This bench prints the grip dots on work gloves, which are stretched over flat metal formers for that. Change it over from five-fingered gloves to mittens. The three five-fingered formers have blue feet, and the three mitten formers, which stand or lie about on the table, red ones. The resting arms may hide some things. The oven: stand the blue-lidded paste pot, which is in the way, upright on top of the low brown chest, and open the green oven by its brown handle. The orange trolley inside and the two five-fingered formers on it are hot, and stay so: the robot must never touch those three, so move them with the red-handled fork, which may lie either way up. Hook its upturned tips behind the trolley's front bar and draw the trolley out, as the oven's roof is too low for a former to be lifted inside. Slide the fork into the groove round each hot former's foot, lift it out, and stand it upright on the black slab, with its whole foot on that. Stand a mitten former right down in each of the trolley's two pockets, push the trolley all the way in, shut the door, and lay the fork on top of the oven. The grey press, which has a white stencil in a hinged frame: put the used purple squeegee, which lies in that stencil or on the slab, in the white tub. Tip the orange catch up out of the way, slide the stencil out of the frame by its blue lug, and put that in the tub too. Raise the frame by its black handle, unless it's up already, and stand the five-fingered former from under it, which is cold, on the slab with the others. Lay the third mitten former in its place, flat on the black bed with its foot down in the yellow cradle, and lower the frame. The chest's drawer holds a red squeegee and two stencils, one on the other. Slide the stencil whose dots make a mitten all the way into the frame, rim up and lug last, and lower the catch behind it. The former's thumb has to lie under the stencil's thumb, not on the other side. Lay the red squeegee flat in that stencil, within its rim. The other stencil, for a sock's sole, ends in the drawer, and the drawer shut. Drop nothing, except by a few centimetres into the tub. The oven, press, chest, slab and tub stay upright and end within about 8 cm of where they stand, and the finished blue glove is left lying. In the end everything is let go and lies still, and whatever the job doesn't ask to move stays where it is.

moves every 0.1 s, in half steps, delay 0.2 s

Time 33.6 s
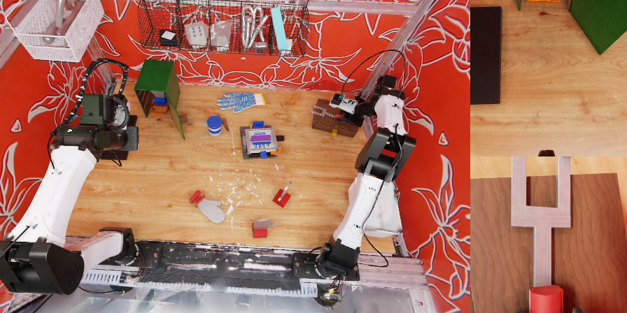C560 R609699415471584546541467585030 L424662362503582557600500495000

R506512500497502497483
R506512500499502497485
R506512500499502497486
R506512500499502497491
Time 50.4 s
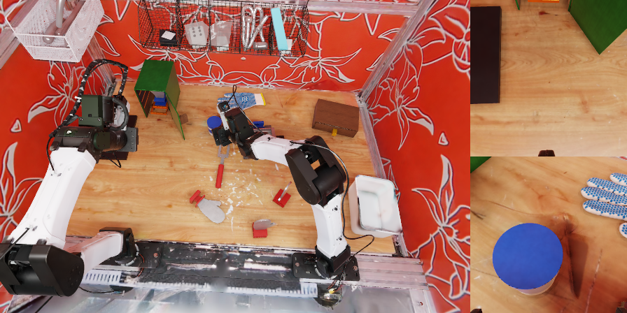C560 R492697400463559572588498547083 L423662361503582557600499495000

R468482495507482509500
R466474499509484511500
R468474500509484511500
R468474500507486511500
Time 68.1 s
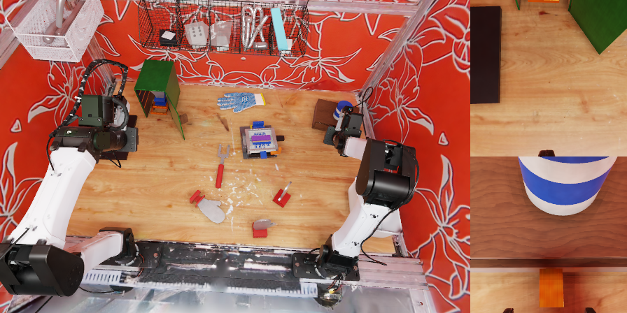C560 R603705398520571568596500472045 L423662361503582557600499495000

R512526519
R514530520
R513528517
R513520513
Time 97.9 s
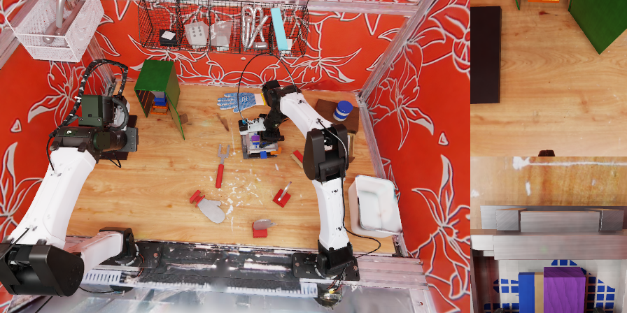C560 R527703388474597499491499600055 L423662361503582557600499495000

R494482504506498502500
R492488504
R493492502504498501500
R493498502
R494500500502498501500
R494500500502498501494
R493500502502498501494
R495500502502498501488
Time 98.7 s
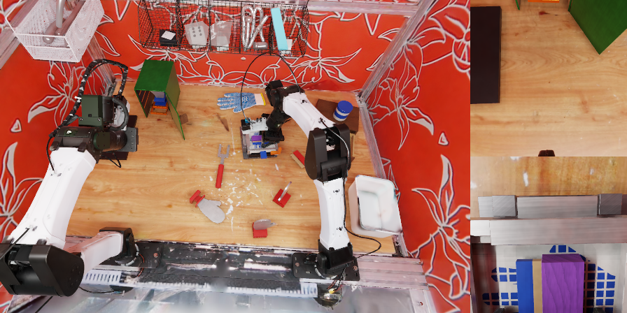C560 R529703388473596499493499600055 L423662361503582557600499495000

R494500504504498501488
R494500504504498501488
R494500504502498501488
R495500502503498499488
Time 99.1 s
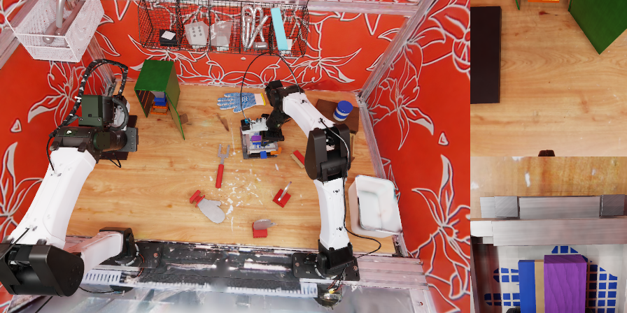C560 R529703388473596499493499600041 L423662361503582557600499495000

R495500502503498499488
R495500502502498501494
R495500502502498501494
R494500504504498499494
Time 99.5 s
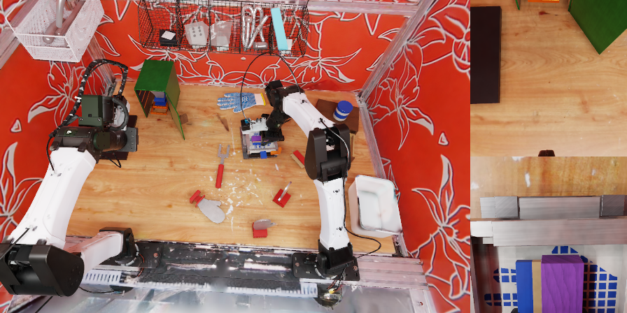C560 R529703388473596499493499600035 L423662361503582557600499495000

R494500504503498499504
R495500502
R494500504
R495500502
R495500502
R494500504
R494500504
R495500502
R495500502
R495500502
R495500502
R495500502
R496484494500498500500
R499468485496500499500
R514440484494504498500
R530414487496512499500
R575394496500528500500
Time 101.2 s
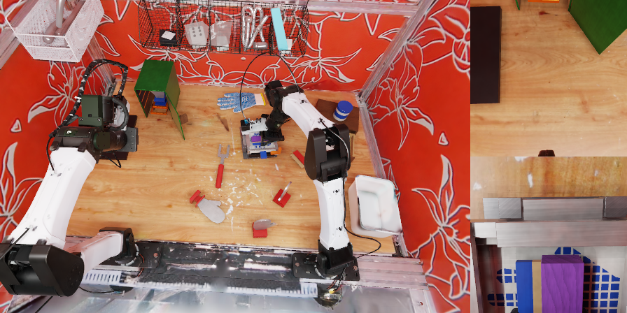C560 R529703387474597497492501600036 L423662361503582557600499495000

R615386497502542501500
R653382492504554501500
R665380487506560500500
R660394466504560499500
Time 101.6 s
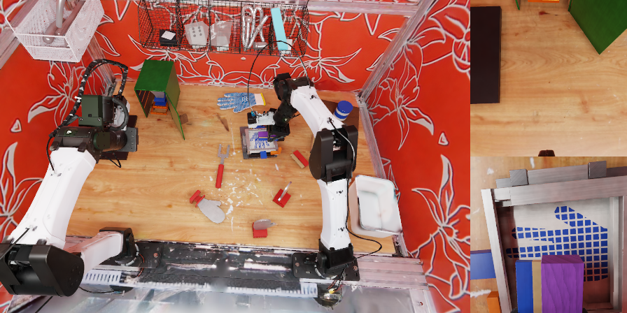C560 R535695387475597497500503600035 L423662361503582557600499495000

R652410453502558501500
R647428436500560500500
R649434431502564501500
R646442419506566500500
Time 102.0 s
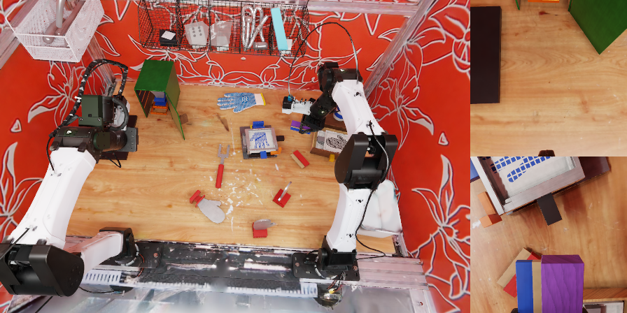C560 R564679385477597509535500594035 L423662361503582557600499495000

R643446416509568499500
R634458405511570498500
R629468403514572496500
R618486391514574496500
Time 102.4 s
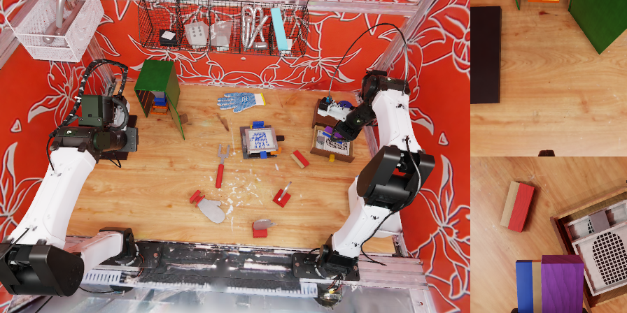C560 R588673371481597515566501575035 L423662361503582557600499495000

R613496387515574494500
R599512380515576494500
R589524378515576493500
R569544374513576492500
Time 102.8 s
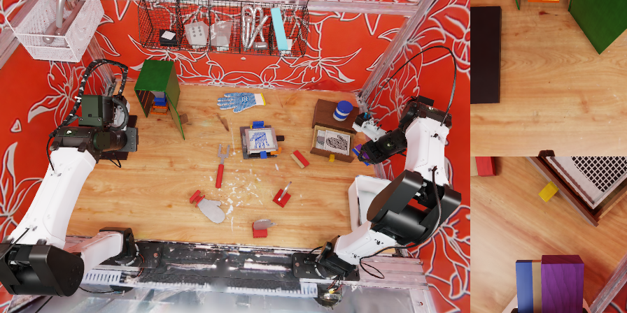C560 R607674350489597522590500544035 L423662361503582557600499495000

R558558376511574491500
R541554406510558489500
R532544437510542489500
R529534464511530487500
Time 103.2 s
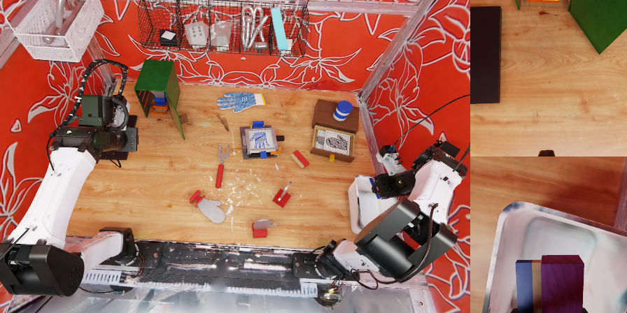C560 R615684326499597524600500505035 L423662361503582557600499495000

R529532470511526487500
R527540478510520489500
R523548489508514490500
R522548499508508490500
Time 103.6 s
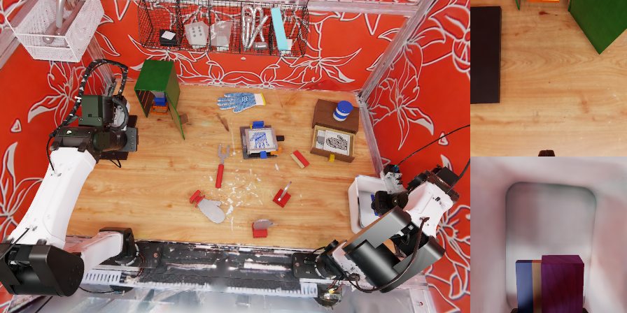C560 R616693318504597524599499489036 L423662361503582557600499495000

R521544505508506490500
R521544505507506492500
R520542505506504494500
R513534500503504497500
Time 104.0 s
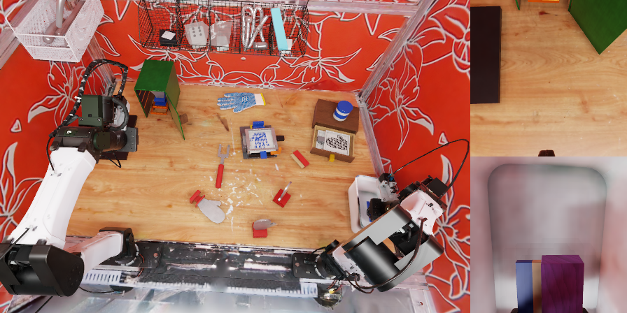C560 R616702316505597524599499486036 L423662361503582557600499495000

R507526498503504499500
R508512501503504497500
R508504501504504495500
R506498502505502498500
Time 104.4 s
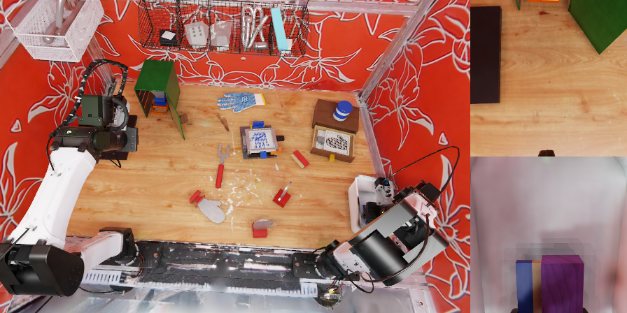C560 R616709315503597523599500486036 L423662361503582557600499495000

R499494502
R499494502
R499494502
R502494501
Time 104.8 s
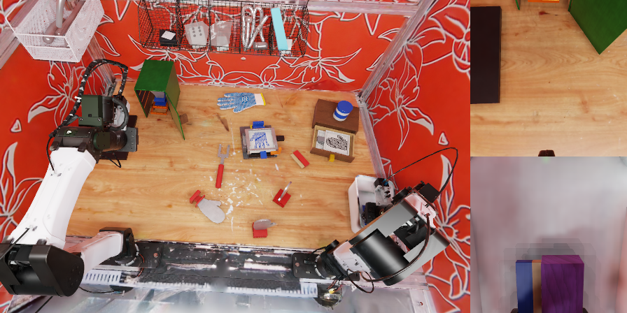C560 R616709315504597523599500485036 L423662361503582557600499495000

R504492501
R504492501
R503492503
R503492503
R503492503
R504492501
R504492501
R503492503
R503492503
R503492503
R504492501505500498521
R504492501505500498521
R503492503505500498514
R503492503
R503492503
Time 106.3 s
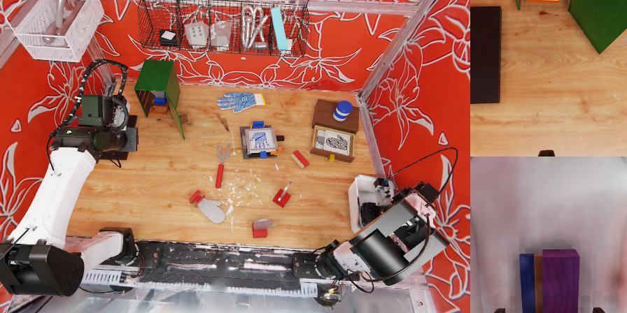C560 R616709315503597523599500485055 L423662361503582557600499495000

R503492503
R489466490501498504500
R474440476499498510500
R477408475499502508500
R484390480504506506500
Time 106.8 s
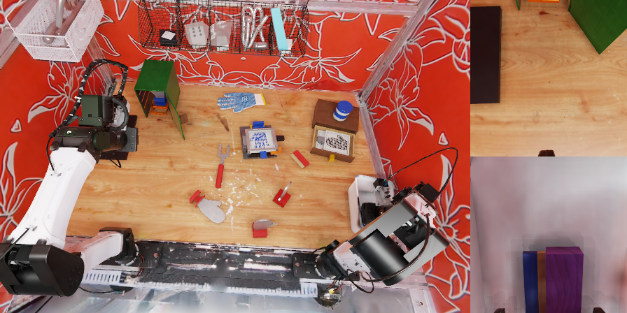C560 R614708314502597522599502485055 L423662361503582557600499495000

R498378523515518505494
R509374565527530507494
R513376621543540511489
R511386658556544515492
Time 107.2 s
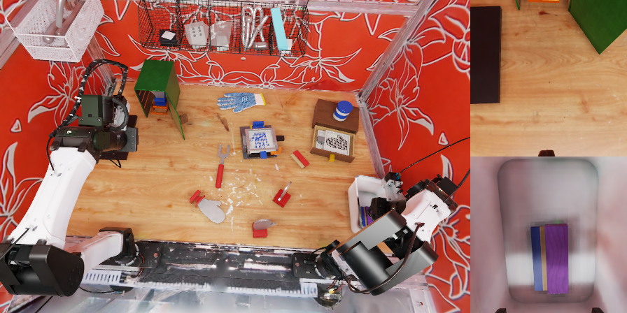C560 R616692315504597524598501481052 L423662361503582557600499495000

R490406676560544527495
R478412685564544535500
R458420689564538541500
R445422689566534548500
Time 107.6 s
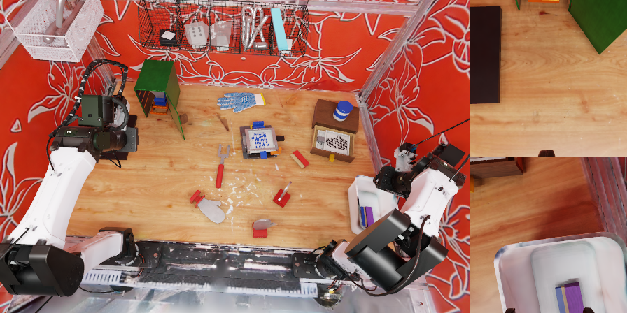C560 R615678336503590543593513466043 L423662361503582557600499495000

R423436679563528556500
R410444670559522561500
R391462651554516565500
R378478633548510569500
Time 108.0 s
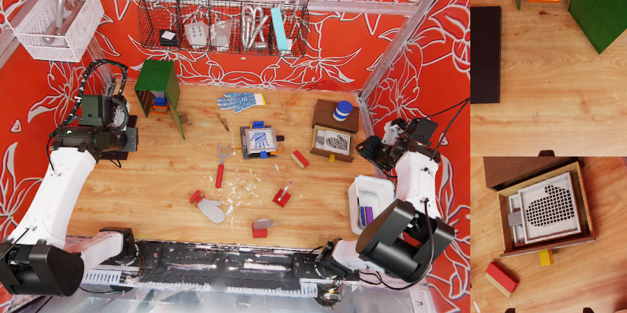C560 R603673362491577563582542460042 L423662361503582557600499495000

R370494612541504571500
R365496602538498573500
R366508581532494568500
R365518566526490564500
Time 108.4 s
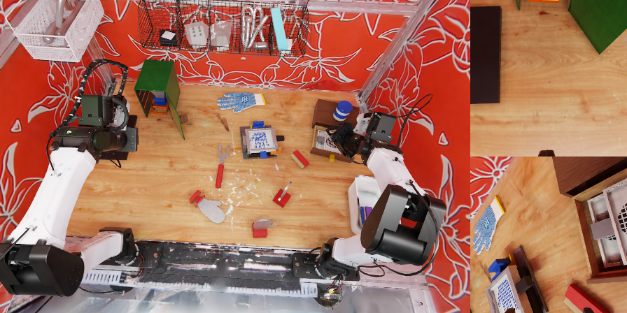C560 R581679379470562573561571464042 L423662361503582557600499495000

R388528544520490553500
R409534530515490541500
R442534514507494528500
R461534501500496517500
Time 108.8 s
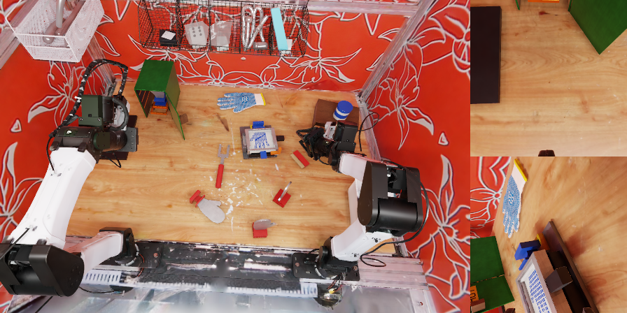C560 R560693385450551570538586465042 L423662361503582557600499495000

R480508502506498508500
R491488507509498505500
R500476513514498503500
R502474513515498501500
